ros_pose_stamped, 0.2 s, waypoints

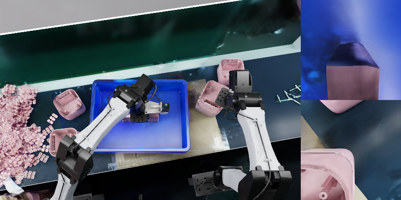R 290 -379 135, 30 -15 -94, -60 -80 -7, 27. L 304 -55 77, -5 -23 -97, -99 17 1, 25. Camera 45 -34 1051, 31 -5 -95, -17 -99 0
right_pose: {position: {x: 0.2899, y: -0.3788, z: 0.1346}, orientation: {x: 0.933, y: -0.317, z: 0.168, w: 0.021}}
right_gripper: {position: 0.0274}
left_pose: {position: {x: 0.3040, y: -0.0551, z: 0.0775}, orientation: {x: 0.639, y: -0.760, z: 0.072, w: 0.094}}
left_gripper: {position: 0.0249}

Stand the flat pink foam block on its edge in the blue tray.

right_pose: {position: {x: 0.2905, y: -0.3788, z: 0.1345}, orientation: {x: 0.935, y: -0.312, z: 0.168, w: 0.021}}
right_gripper: {position: 0.0000}
left_pose: {position: {x: 0.3041, y: -0.0553, z: 0.0773}, orientation: {x: 0.639, y: -0.760, z: 0.072, w: 0.094}}
left_gripper: {position: 0.0479}
